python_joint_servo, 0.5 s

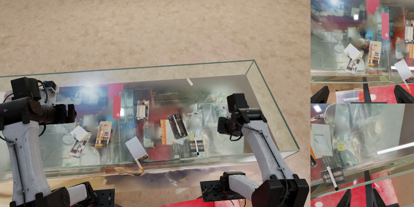R joints -3 67 56 -65 3 14, 228 -322 147, 25 -7 -97, -30 -95 -1, 31. L joints 14 76 97 -85 7 11, 267 346 310, 45 0 -89, 1 -100 1, 95. Camera -99 7 923, 54 -3 -84, -7 -100 -2
right.servo_j([-0.048, 1.163, 0.972, -1.127, 0.060, 0.244])
right.gripper.move(0.031)
left.servo_j([0.241, 1.322, 1.690, -1.481, 0.116, 0.197])
left.gripper.move(0.095)

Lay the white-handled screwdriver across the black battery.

finish()
